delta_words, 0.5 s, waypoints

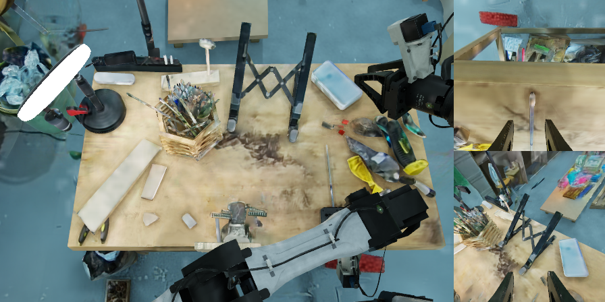R 243 561 361, -60 50 62, 78 19 60, 36. L 233 795 149, 6 97 22, -100 6 0, 34. Camera 816, 0 93 37, 100 0 0

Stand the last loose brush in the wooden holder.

R right 0 tipaway 0 open 1 L left 3 down 12 near 5 tipaway 0 close 1
